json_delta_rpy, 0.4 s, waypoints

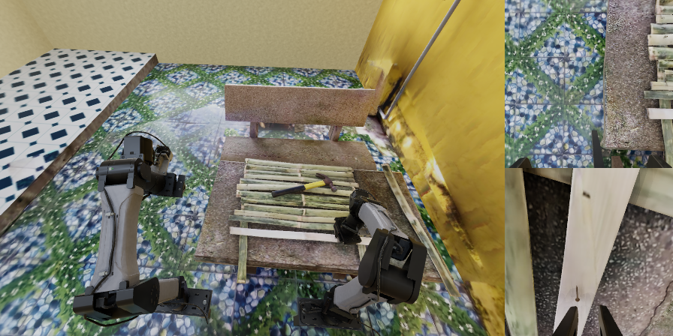R 250 -331 49, -5 2 -100, -98 -17 4, 19. L 277 304 305, 46 0 -89, 1 -100 1, 92. Camera -77 17 859, 64 3 -77, 7 -100 2

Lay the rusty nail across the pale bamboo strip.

{"right": {"position": {"x": 8.7, "y": -2.5, "z": -12.4}, "rotation": {"roll": -1.0, "pitch": -2.3, "yaw": -0.7}, "grip": 0.20}}
